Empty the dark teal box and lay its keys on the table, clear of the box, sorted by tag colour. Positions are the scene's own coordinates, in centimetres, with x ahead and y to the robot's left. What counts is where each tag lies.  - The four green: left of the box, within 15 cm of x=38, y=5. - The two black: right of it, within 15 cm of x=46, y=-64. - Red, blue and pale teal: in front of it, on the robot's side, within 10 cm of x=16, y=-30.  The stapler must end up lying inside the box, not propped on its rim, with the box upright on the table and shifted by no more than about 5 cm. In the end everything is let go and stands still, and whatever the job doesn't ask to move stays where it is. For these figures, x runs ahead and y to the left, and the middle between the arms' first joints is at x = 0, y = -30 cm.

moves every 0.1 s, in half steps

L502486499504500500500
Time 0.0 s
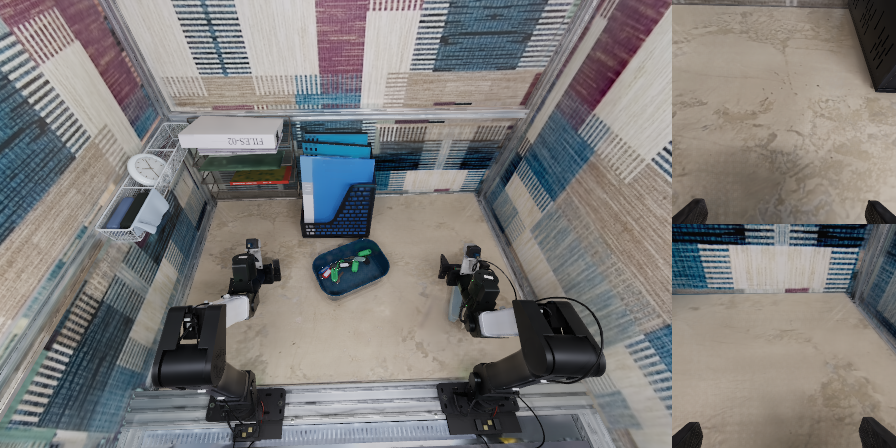C552 R597698368508524597600494493093 L437708371502556583600495501093

L503472501507500501500
L535450498500500500484
L564428499493502499484
L609430499474502497468
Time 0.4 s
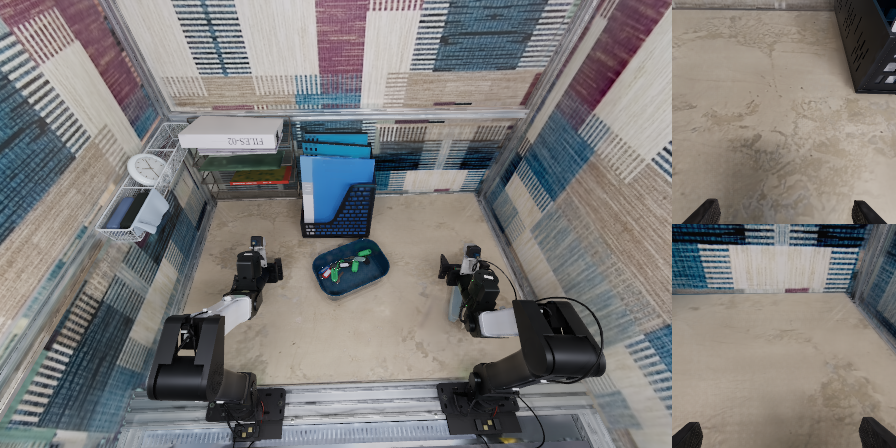C552 R597698368508524597600494493093 L445702371504557582600495498073

L631446497458500496476
L637484483443494497474
L633520467433492500486
L627548459430488504487
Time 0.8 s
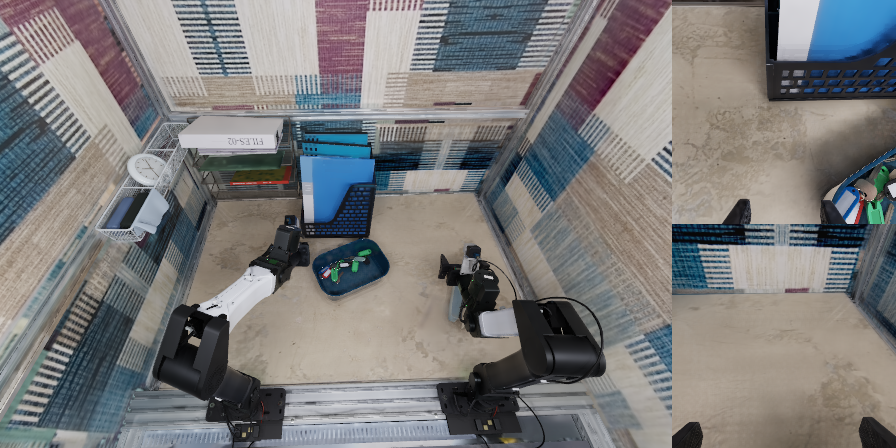C552 R597698368508524597600494493093 L472694373511572569599491493041

L623552456433488505494
L614542461443488506495
L604534466449490505500
L570526470462490505500
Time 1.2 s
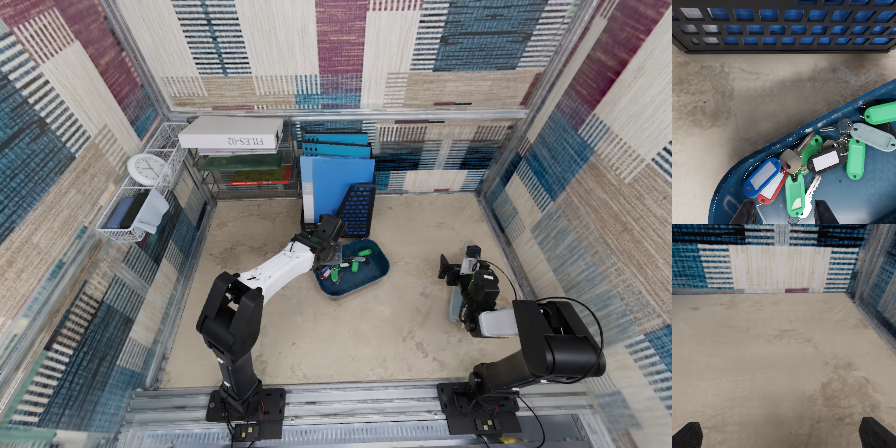C552 R597698368508524597600494493093 L495699370511587548599490495035

L543522474471490505500
L514516475480492505500
L503508483486494503500
L499504489492496502500
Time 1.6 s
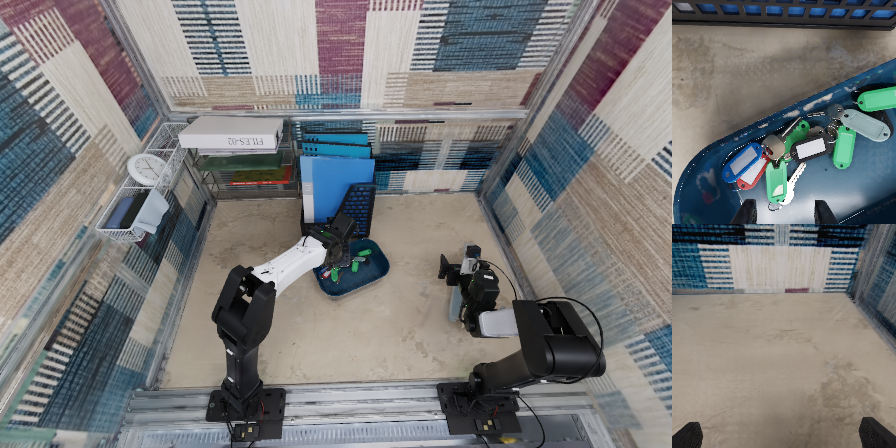C552 R597698368508524597600494493093 L498701368508591540600492499035

L501500493494498501500
L503498496
L504498498
L504500500
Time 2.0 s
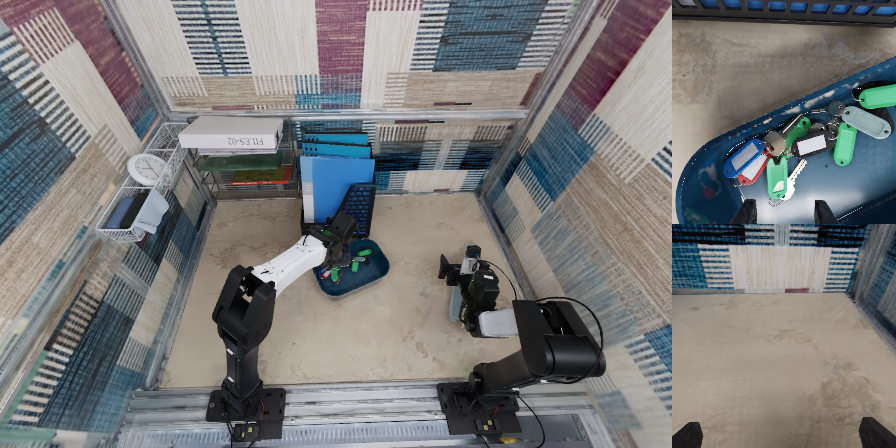C552 R597698368508524597600494493093 L498701367508592539600492500035

L504504498
L503504496
hold
hold
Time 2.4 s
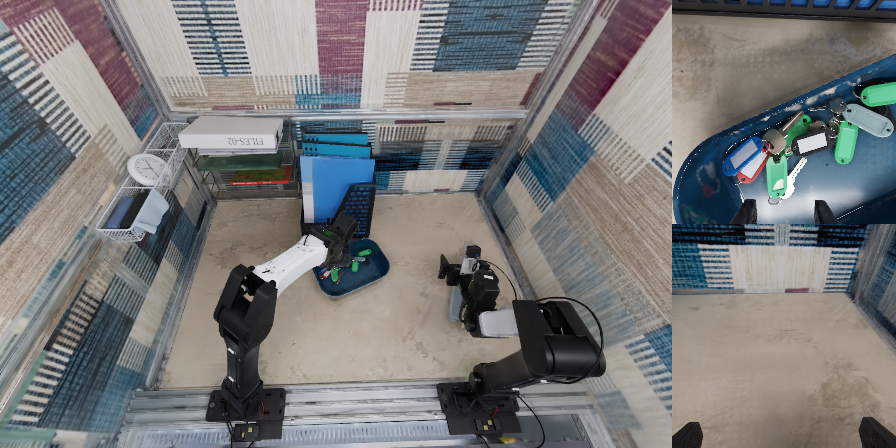C552 R597698368508524597600494493093 L498702367507592538600492500035

hold
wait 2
L498508505505494502500
L496518509509488504500
L494550501506484513500
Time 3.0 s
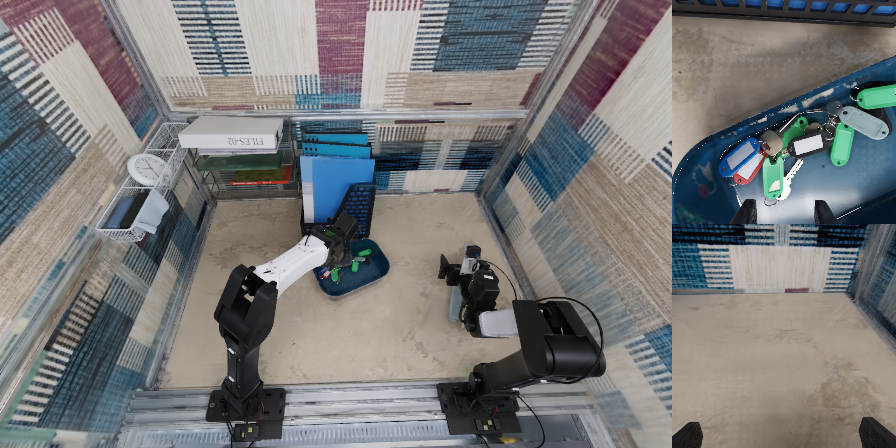C552 R597698368508524597600494493093 L499702367507592540600492502035

L488584490503482519500
L484598486497486521500
L481590489495488521500
L483562502498490514500
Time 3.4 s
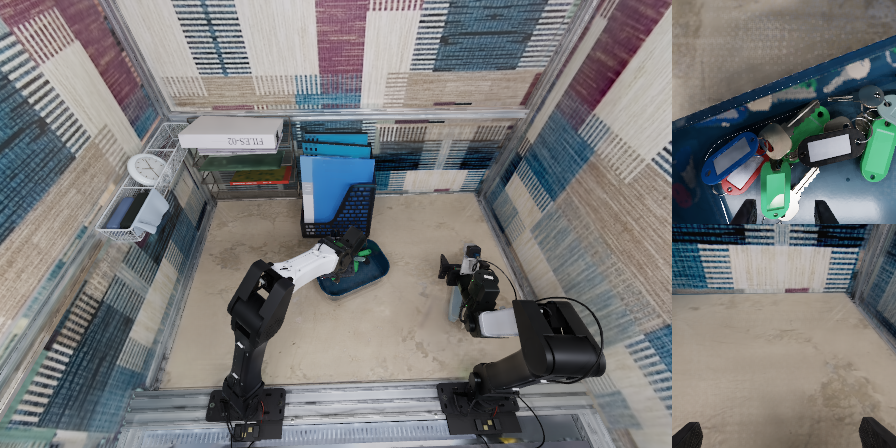C552 R597698368508524597600494493093 L499716364497593536600501507035

L485546505499494512500
L487532506500496509500
L487524506502496508500
L489518505501496506500
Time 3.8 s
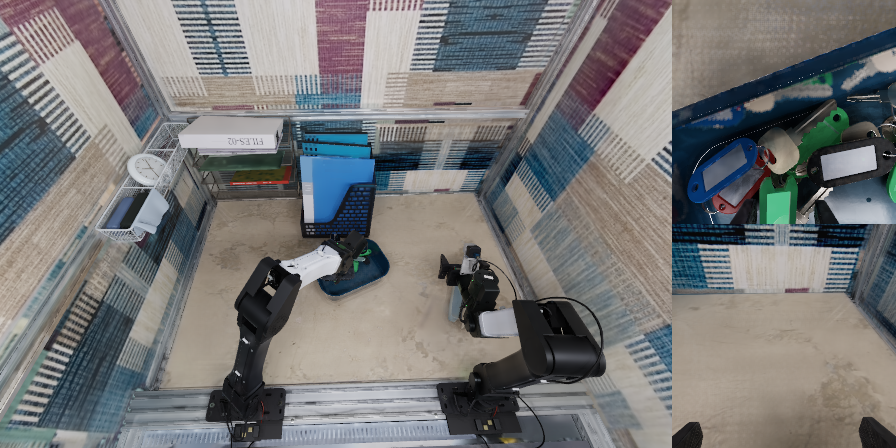C552 R597698368508524597600494493093 L498721364494594534600504508035

L490514507503498505500
L490510507503498505500
L490506507503498505500
L490504507503498505500
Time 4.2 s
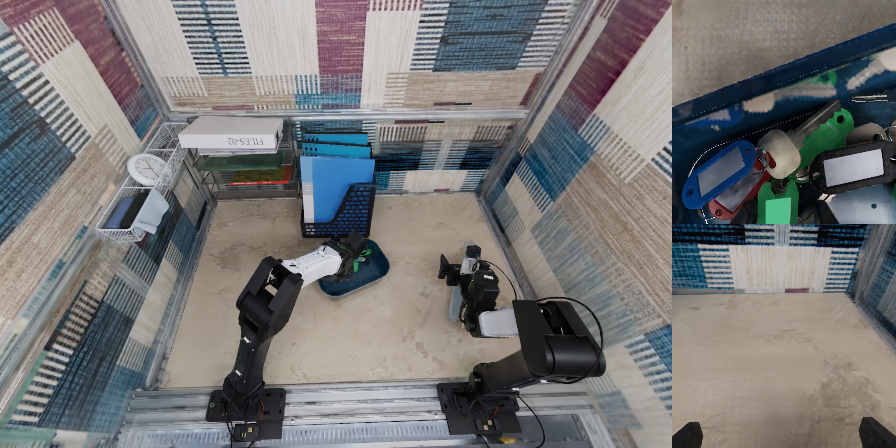C552 R597698368508524597600494493093 L498722364493594533600504508035

L490502507504498504500
L490502507504498504500
L489502505504498504500
L491504504
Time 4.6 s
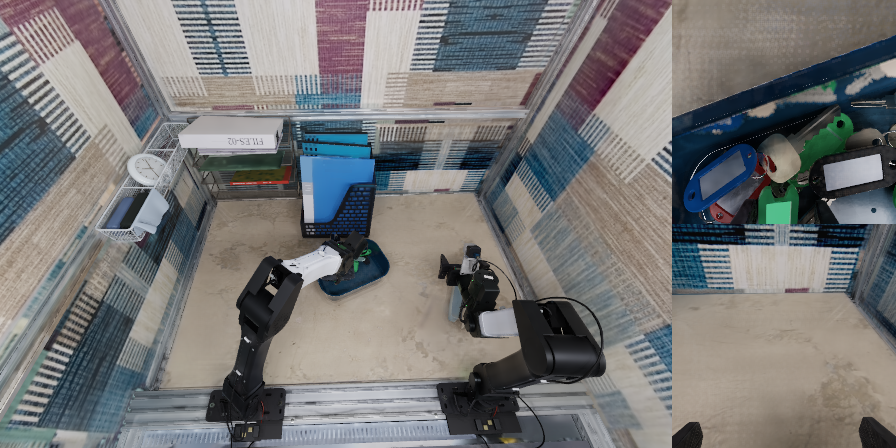C552 R597698368508524597600494493093 L498722365492594534599505509035

L492504502
L493506499
L494506496
L494506496
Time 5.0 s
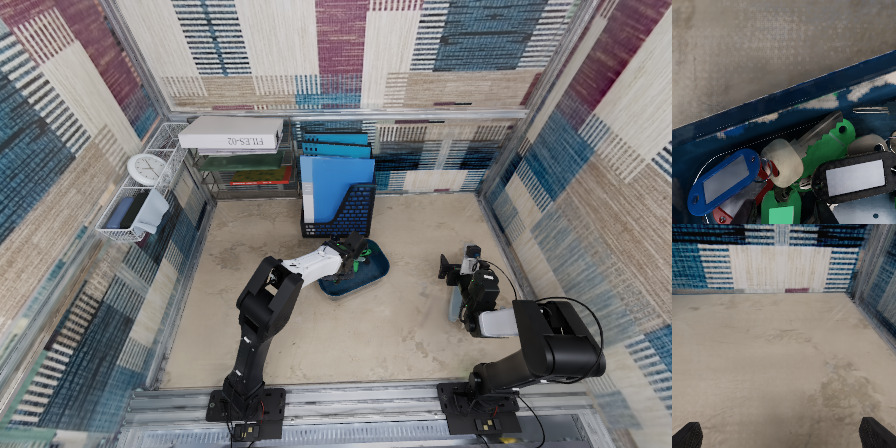C552 R597698368508524597600494493093 L497722365491593536599506509035

L496506496
L496504497
hold
hold
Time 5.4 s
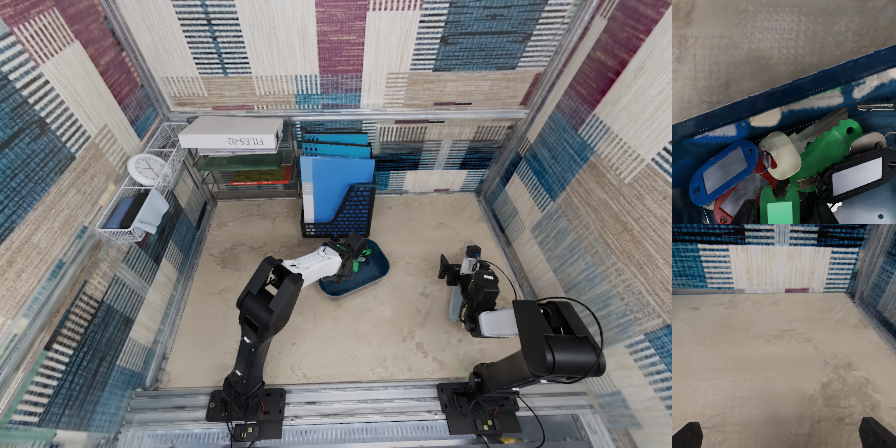C552 R597698368508524597600494493093 L497722365491593535599506509035

hold
hold
hold
hold
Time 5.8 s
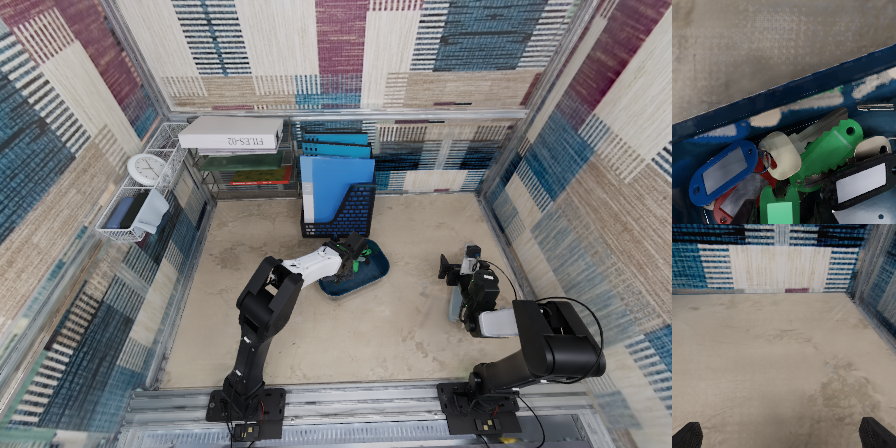C552 R597698368508524597600494493093 L497722365491593535599506509035

L501500497498500501465
L501500497498500501465
L501500497498500501479
L499500498498500501479
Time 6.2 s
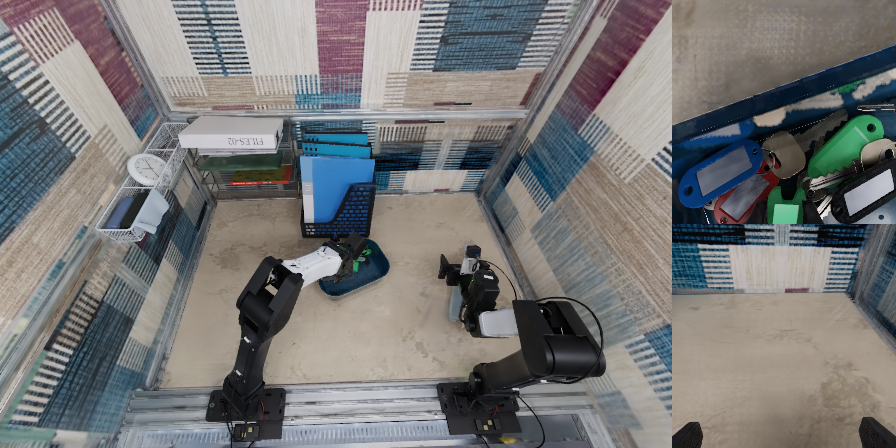C552 R597698368508524597600494493093 L497722365491593535599506509021

L499500498498500501479
L499490498499500498490
L500480500503500496490
L503450501509500491490
L504422500513500487490
L503386501522500482490
L508358507529500477490
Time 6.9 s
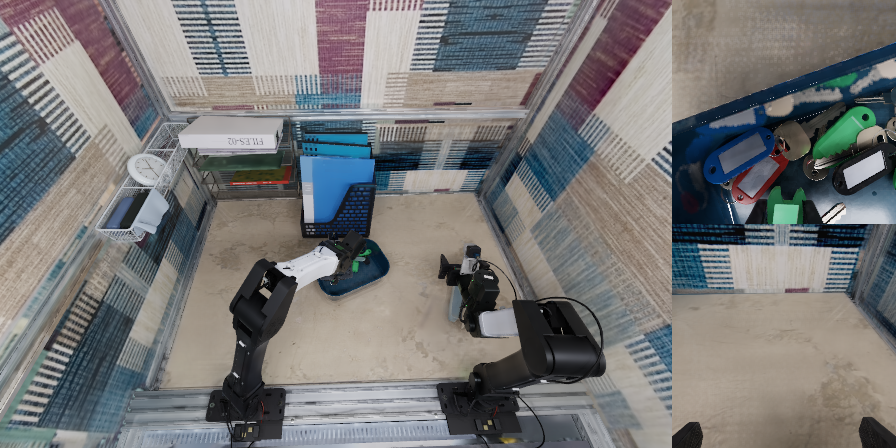C552 R597698368508524597600494493093 L496715364493592538600503509021

L510354511531500473490
L509364509528500475490
L505400506521500480490
L504424503517500485490
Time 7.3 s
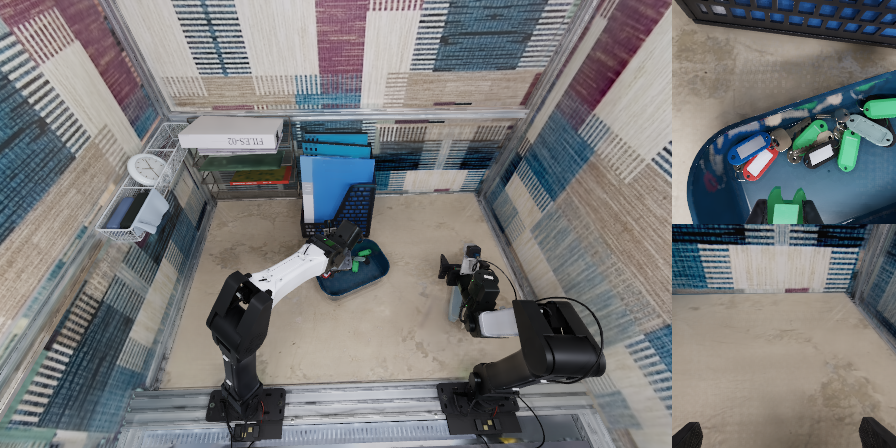C552 R597698368508524597600494493093 L497699366502587549599493509021

L506448504513500489490
L505460502509500491490
L504466503507500492490
L504466504509500491490
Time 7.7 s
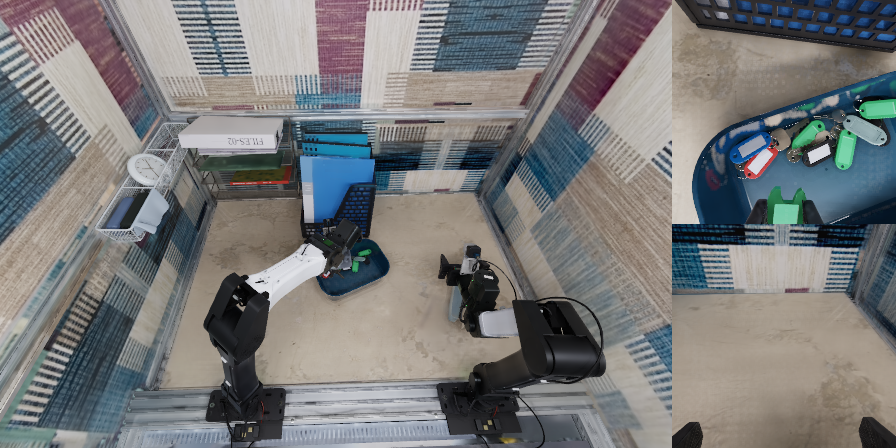C552 R597698368508524597600494493093 L497697365502587549599492509021

L507466505509500491490
L507464505509500491490
L507468505509500491490
L507476505508500494490
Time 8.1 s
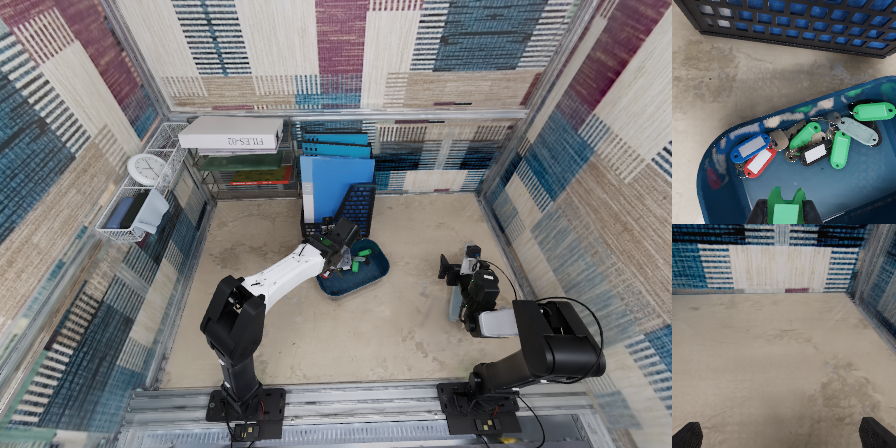C552 R597698368508524597600494493093 L497694365504586552599490509021

L507486505504500496490
L504498504
L504502503
L503502501
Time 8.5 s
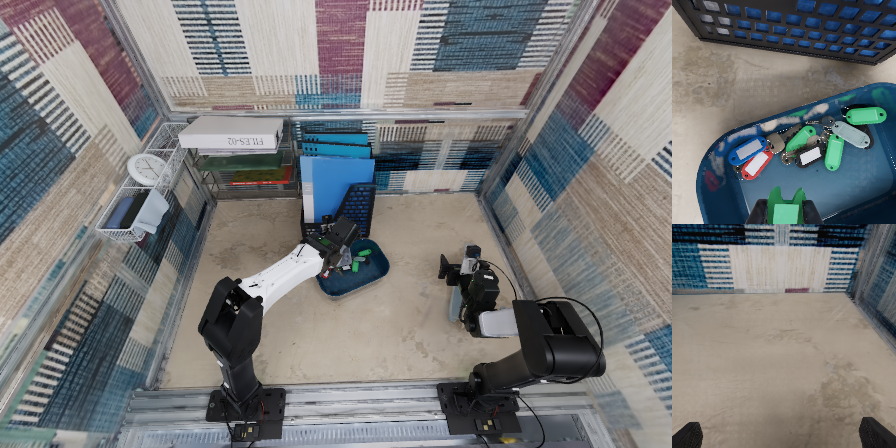C552 R597698368508524597600494493093 L497693366505585553599489509021

L503502501
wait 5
L487502502
L473502504
R487498500496502504500 L433502509497500504490
R474498502493506508500 L396502512497502508490
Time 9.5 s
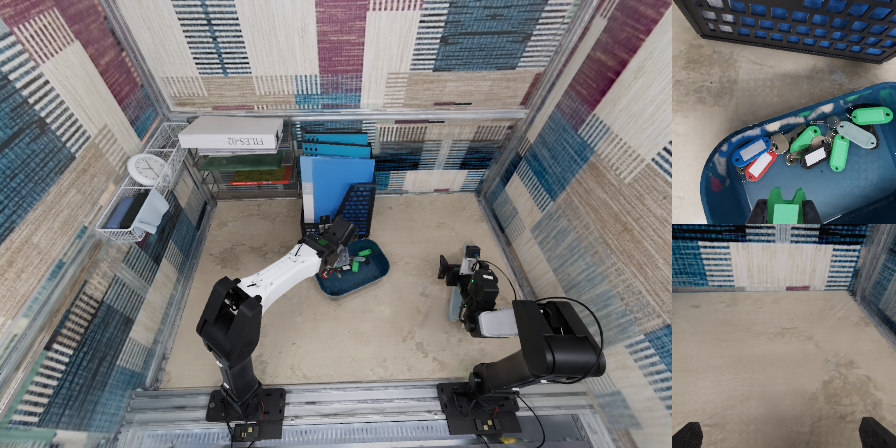C552 R596699368507526596600495494093 L493694366505586552599489510021

R439492504484514521484 L359494517496502511490
R418482505479526533484 L348488518498506510490
R394482504467538546477 L346490519496508511490
R392500498456548551485 L349496515496512511490
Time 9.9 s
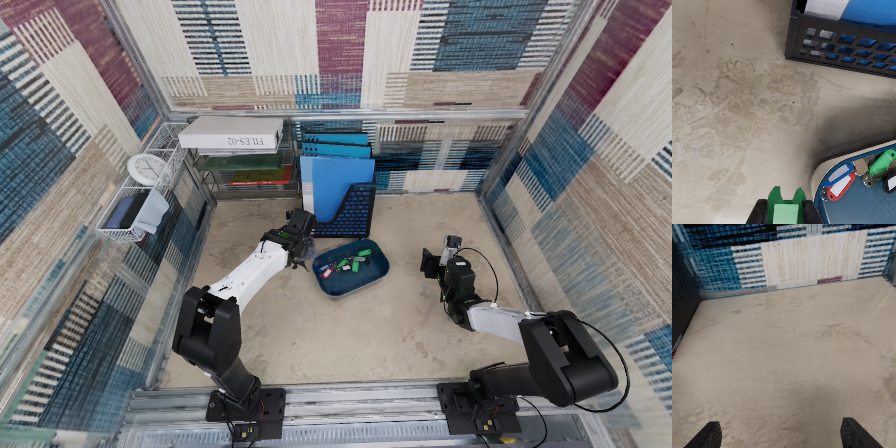C552 R575692371504534594599511492067 L467693371499587550599493515021

R394522488445554552481 L352500514495514512490
R399538481440558550488 L353502511495514512490
R402552475437558547485 L356502512493516513490
R401554471436558546491 L359506513493516513490
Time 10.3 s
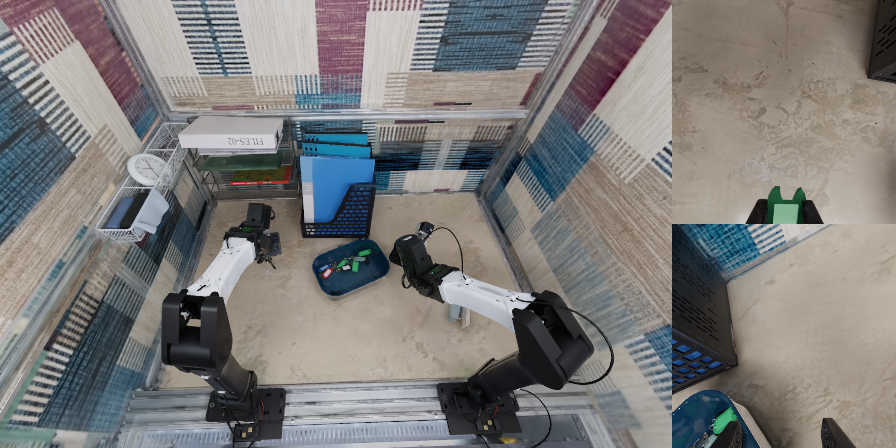C552 R550691374505557582589535470046 L440693374494588548599498516021

R399548468440556546490 L370522514487516511490
R394544468444552544494 L380540515483516506490
R390544468444550544494 L406574513475516504490
R383544467444546544500 L424596505469516500490
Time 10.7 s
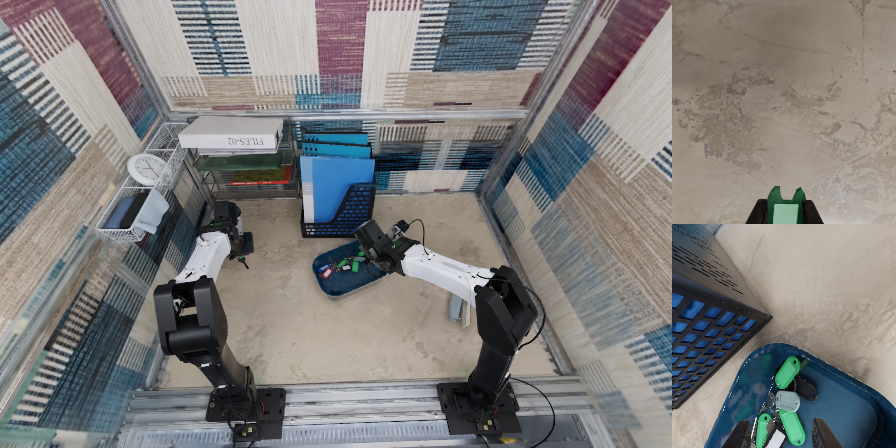C552 R530694374504574567572544447037 L421698376491590543599502516021

R390544468448542539500 L455608500467516496490
R400542465451536536500 L474608497468514494490
R433538464458528523500 L488586495474510493490
R458532470467522514500 L497564495479508495490
